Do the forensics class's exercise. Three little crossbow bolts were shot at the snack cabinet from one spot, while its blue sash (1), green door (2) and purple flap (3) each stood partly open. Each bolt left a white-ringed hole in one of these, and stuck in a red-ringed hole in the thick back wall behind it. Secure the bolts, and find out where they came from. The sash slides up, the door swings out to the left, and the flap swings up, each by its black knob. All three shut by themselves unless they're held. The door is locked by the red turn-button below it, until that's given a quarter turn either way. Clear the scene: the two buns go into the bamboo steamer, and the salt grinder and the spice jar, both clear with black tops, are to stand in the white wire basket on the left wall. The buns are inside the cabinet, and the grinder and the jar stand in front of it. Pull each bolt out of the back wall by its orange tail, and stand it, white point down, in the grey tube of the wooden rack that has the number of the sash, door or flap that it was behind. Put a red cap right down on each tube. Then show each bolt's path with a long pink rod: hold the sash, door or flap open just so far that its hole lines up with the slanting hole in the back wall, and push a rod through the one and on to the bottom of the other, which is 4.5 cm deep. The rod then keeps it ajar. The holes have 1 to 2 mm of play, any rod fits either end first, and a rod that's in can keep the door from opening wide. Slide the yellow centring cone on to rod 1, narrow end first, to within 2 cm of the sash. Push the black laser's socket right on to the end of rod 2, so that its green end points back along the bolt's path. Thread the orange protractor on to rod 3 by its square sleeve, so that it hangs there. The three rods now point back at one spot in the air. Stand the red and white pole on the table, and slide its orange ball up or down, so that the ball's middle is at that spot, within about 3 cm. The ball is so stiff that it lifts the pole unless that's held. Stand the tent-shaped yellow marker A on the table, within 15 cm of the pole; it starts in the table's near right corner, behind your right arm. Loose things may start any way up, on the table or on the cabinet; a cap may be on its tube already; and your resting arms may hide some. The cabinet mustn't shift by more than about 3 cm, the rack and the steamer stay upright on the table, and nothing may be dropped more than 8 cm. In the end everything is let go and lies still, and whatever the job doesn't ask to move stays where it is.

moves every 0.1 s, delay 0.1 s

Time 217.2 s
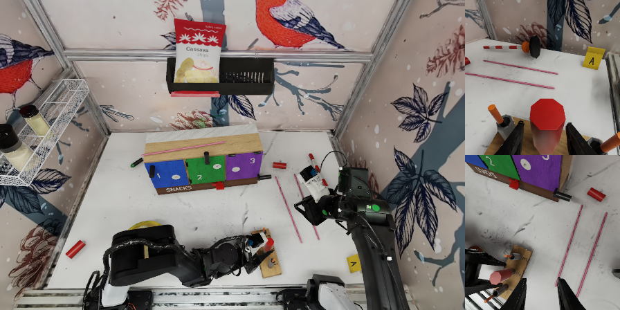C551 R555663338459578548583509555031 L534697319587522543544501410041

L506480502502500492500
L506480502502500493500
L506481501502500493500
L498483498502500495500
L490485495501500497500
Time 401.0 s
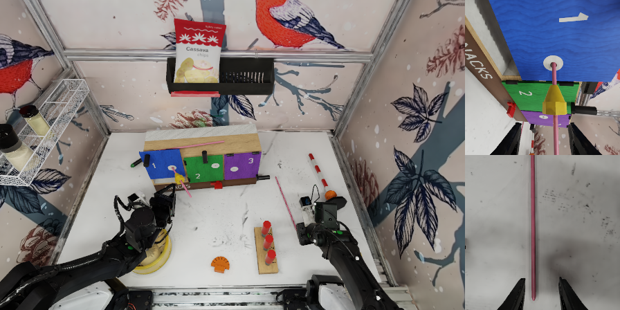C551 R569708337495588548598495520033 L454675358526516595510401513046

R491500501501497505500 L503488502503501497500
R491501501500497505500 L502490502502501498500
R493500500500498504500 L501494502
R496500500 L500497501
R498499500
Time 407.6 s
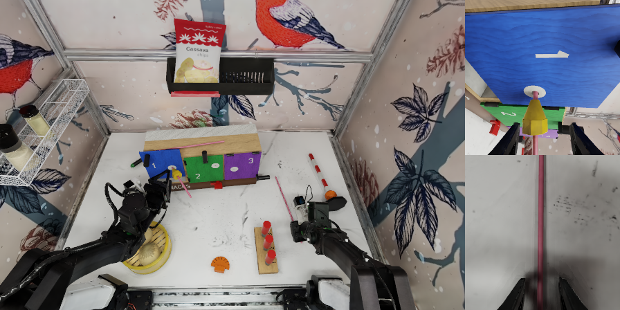C551 R566717343490587549598499522033 L448670368527510596506401508049

R500502497 L496508492497501501500
R500502497 L498508493
R500502497499500500468 L499509494
R500502497499500500468 L499510494
R501502497499500500488 L499509495
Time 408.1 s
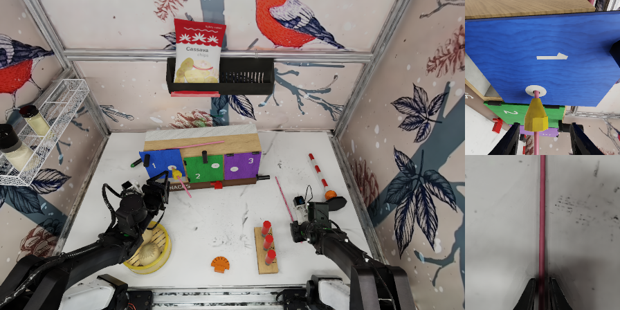C551 R565717343489587549598500522009 L448671367528511595507401509049

R501501497 L499507496
R501501497 L500503498
R501501497
R501501497
R501501497
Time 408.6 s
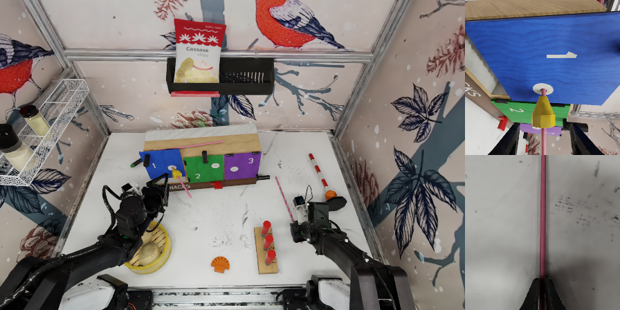C551 R565717343489586549598500522005 L447673366528512595507401511049

R501501497
R500501498
R500501498
R500501498
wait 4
R500491499 L505493488502504507500
R500481499 L510488477503509513500
R502466501501502502496 L512485471503512517500
R505456504502503503496 L514490472502512519500
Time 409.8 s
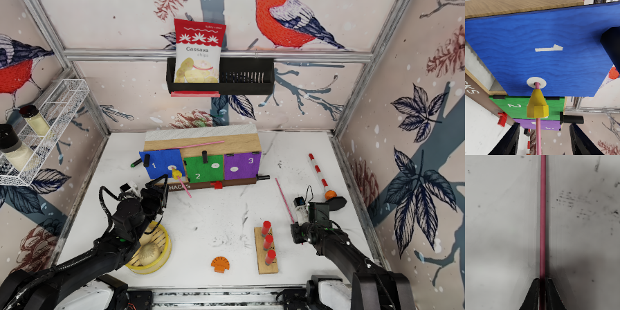C551 R565715340489588546598501522005 L448666361532508594513401504049

R506451509504503504496 L513503477498511520500
R508448509506505509496 L513506479497511521500
R509450506506506513496 L511502480498511521500
R509452505506506515496 L511496482500511519500
R502450501507505517496 L511492482502511519500
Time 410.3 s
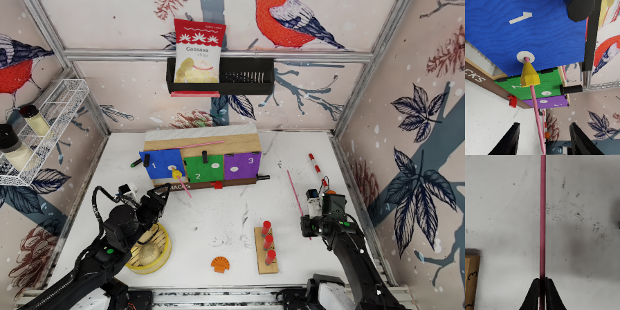C551 R571701340489587548599507511005 L452666352541516590533406501049

R497448496507504519496 L511493482502512521500
R493455496507502517496 L509494485501510518500
R486457491505502519496 L508492487502510520500
R479459486503502521496 L508490488502511521500
R481464489503502518496 L507491490502509518500
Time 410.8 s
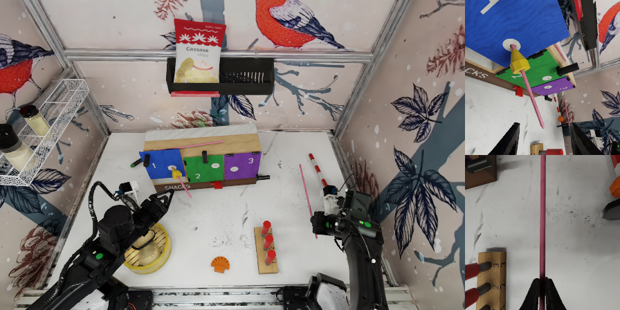C551 R572688335477583550597526501005 L454663346548522585551415493049

R475466487503503518496 L506490493503509518500
R469469484501503520496 L506490494503509520500
R472472486501503518496 L505488497503508517500
R468474487500503518496 L506486500503508518496
R463478487499503518496 L506488503502508518500
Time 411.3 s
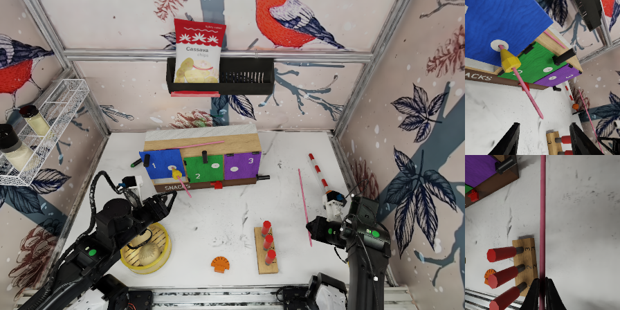C551 R564680326464580549589544493005 L456660344550530581567428485048

R460481486498503518496 L506488505502508519500
R458484491499504517496 L507486507503508518500
R456489496499504517496 L506486509503508518500
R455492500499505517496 L506485510503507518500
R472490510502508513496 L504488507503506514500
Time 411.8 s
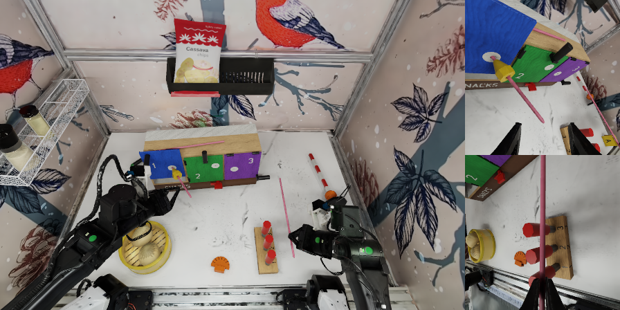C551 R547679317448576539581559493005 L458657347549540577580444479046

R473484517506510514496 L505488510503505514500
R468480521509510516496 L506489513503505515500
R456478518511505518496 L508483518504506516500
R466476520510506516496 L506483514504505512500
R467470519510508519496 L507487517504505514500
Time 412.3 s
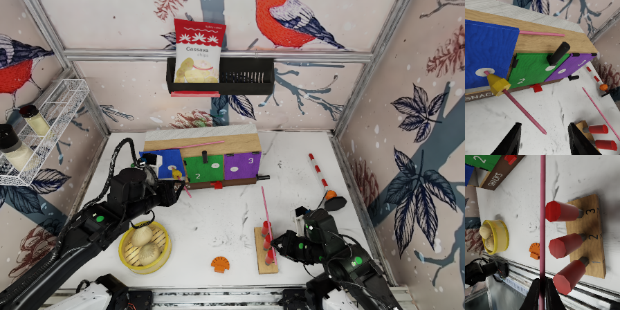C551 R533681313439571534574567491005 L461655352547549573586458472046

R463466515509507522496 L509487520504505516500
R457467507509503524496 L511486525504505517500
R456464501506503526496 L515487528504507519500
R458461498504504529496 L517490530504508520500
R463459499504504527496 L516492526503507518500
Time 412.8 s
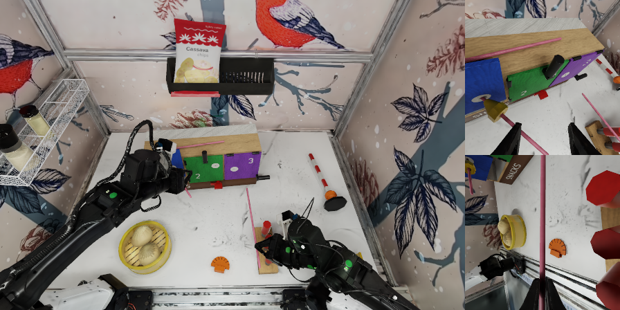C551 R521680310428561533563578492005 L466652361544556571590475464046

R463458497503504529496 L518497527503508518500
R462457494501503529496 L520500529503508518500
R464458492501502528496 L520499528503507516500
R462455492500503530496 L517504526502505512500
R459454492499502532496 L512507522502503509500
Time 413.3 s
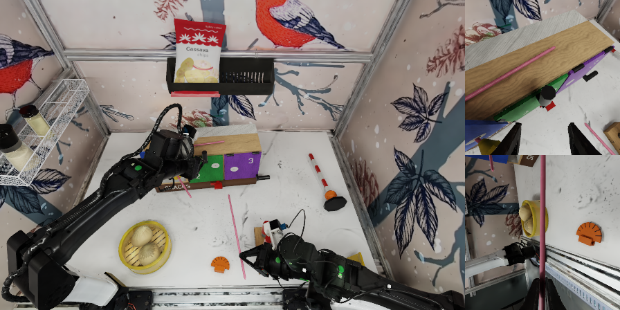C551 R508675302415546528545589490005 L475653373539563567588495453046

R464458494499502529496 L508505517502502506500
R471460510500503525496 L509507519503501504500
R477460524501504523496 L511507523503500502500
R482462522502503520496 L510502521504500500500
R486466510503500517496 L508496516504499499500
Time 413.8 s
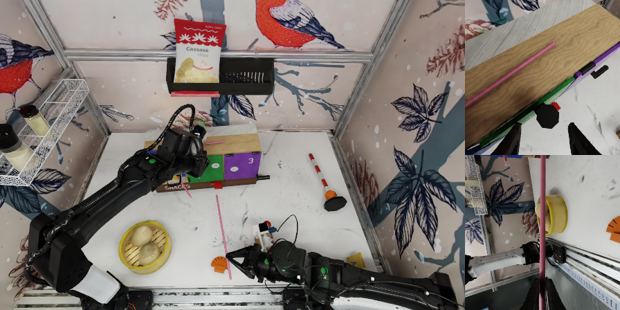C551 R500674303411536529533593486005 L478660378537567564587499451046

R489465499504497516496 L504489511505499499500
R491466498504497514496 L503487509505499498500
R492469498503497513496 L503488508505499499500
R493471499503498512496 L503488508504499499500
R494472500503499511496 L502490507504499499460
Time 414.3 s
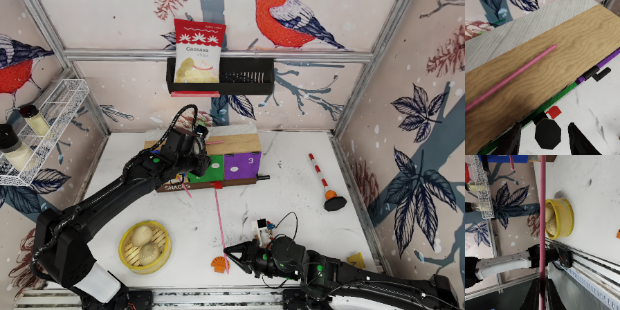C551 R498672305410531529528595486005 L479660380537566565587499451046

R495476501503499510496 L502493505503500499460
R496480501503500508496 L501500502501500500475
R497485501502500505496 L500501502501500501483
R498491501501500503496 L499501503500499501483
R499495501 L499501503501499501483
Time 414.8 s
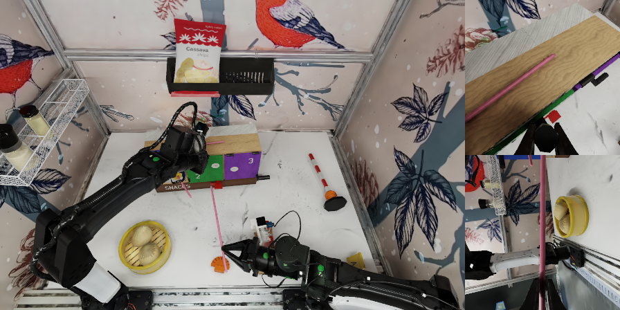C551 R497667305407523529520597488005 L480658381538564567587499451017

R500496501 L499501503
R500498500 L499501502
L499501503
L499501502
L499500502
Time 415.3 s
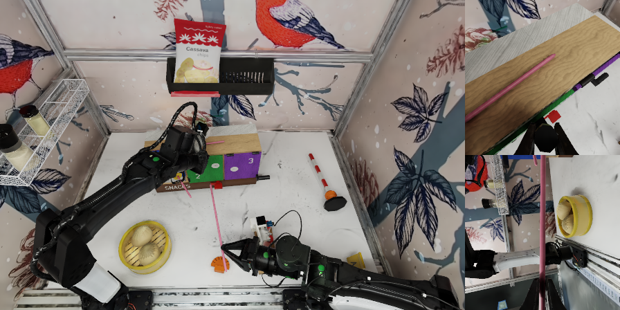C551 R496665305407521529519598488005 L480658381538564567587499451018

L499501502
L498501496
L496501490
L494501484
L492501479
L492502479
L489502477497501501490
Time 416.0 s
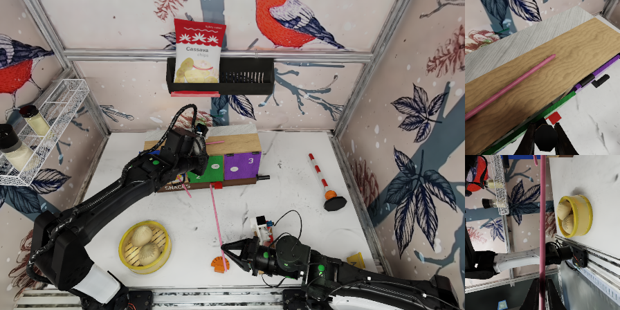C551 R496665305407521529519598488005 L480658380537562569588500452018

L488502477497501501490
L487502477497501501490
L486502477497501501490
L487502478497501501490
L486502478497501501490
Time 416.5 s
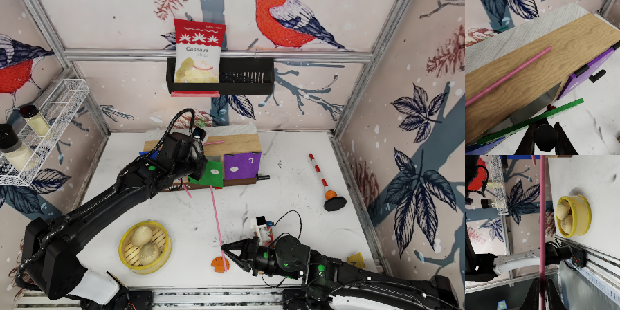C551 R497666305407522529520597488005 L478658376538562569587500451017

L486502479497500501490
L486502481497500501490
L488502484497500501490
L489502486497500501490
L489502486497500501490
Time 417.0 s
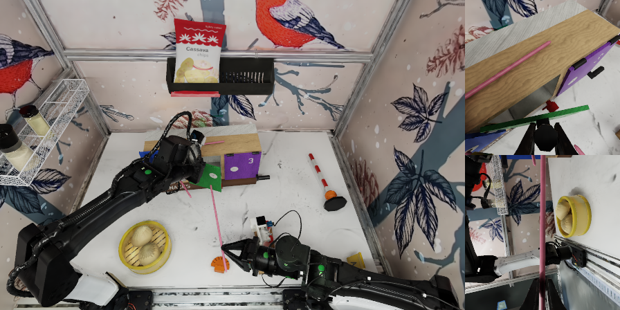C551 R497666305407522529520597488005 L477658373538562569587500451017

L489502487497500501490
L491502488497500501490
L493502492497500501490
L496501495
L497502497
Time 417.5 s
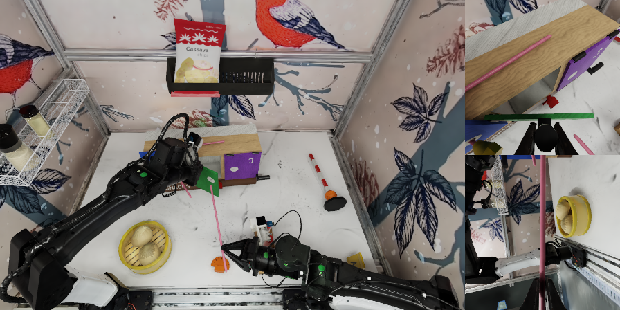C551 R497666305407522529520597488005 L475658370538563568587500451017

L499501499
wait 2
R500500501
R501500501
R501501501
R501501501
R501502505
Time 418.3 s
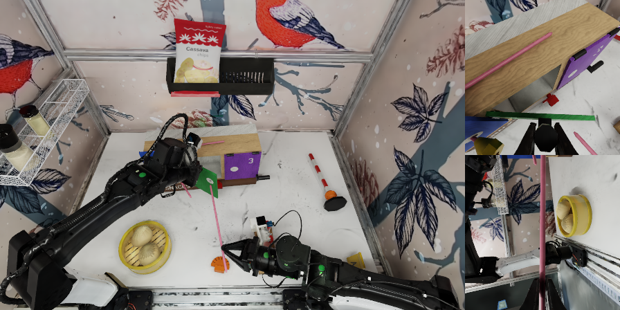C551 R497665304407522528519597488005 L475658370538563567587500451017

R500503507
R500503506
R498503505
R497502506
R497502507
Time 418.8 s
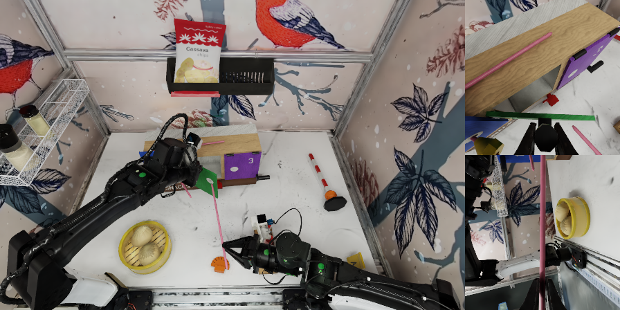C551 R497666307407523529520597487005 L475658370538563567587500451017

R497500504
R497498501503498501496
R498497500503499501496
R498498501
R498498501
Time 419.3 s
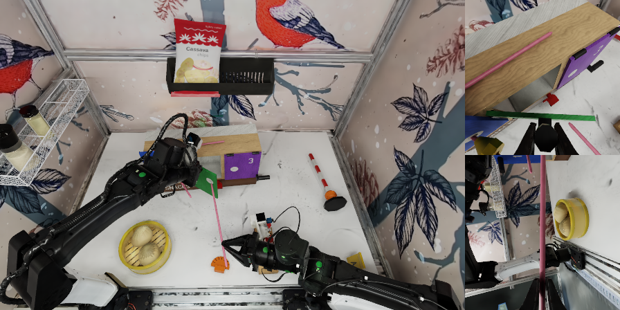C551 R497667308407523528520597486005 L474658370538564567587500451017

R498498501
R499499501
hold
hold
hold
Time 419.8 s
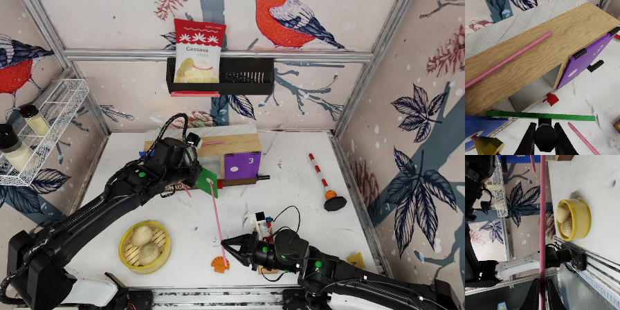C551 R496666308407522529519597488005 L474658370538564567587500451017

hold
R500502500
R500502500
R500502500
R501502500
R501502501500499500496
R501502501
R500502503
R499503503
R499503504
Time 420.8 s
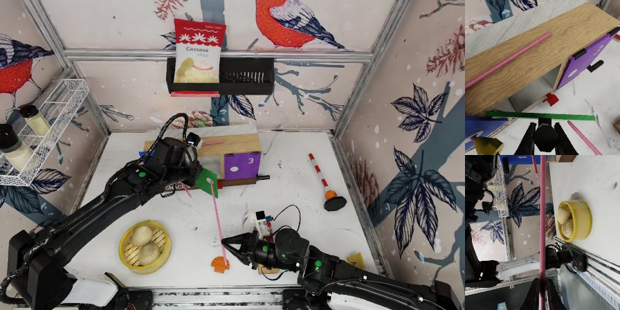C551 R496666309407522529519598489005 L474658370538564567587500451017

R499502505
R499502504
R498502504
R498502504
R498503504
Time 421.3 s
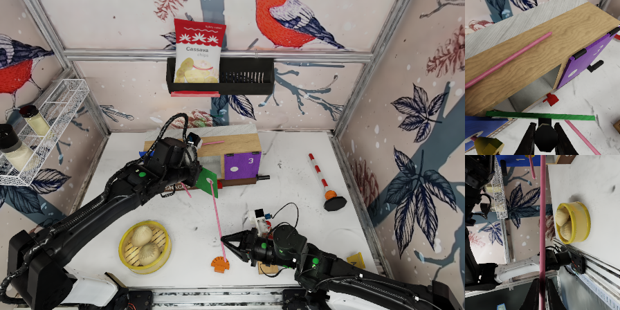C551 R496667311407522529520597488005 L474658370538564567587500451017

R499502502
hold
hold
hold
hold
hold
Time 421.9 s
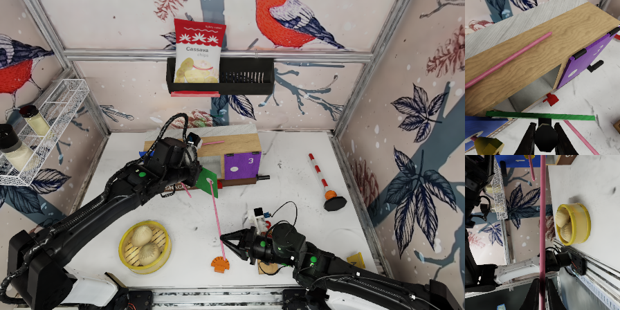C551 R496667312407522529520597488005 L474658370538564567587500451017

hold
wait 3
R499501501
R498501502500501500496
R497501503
R497500504
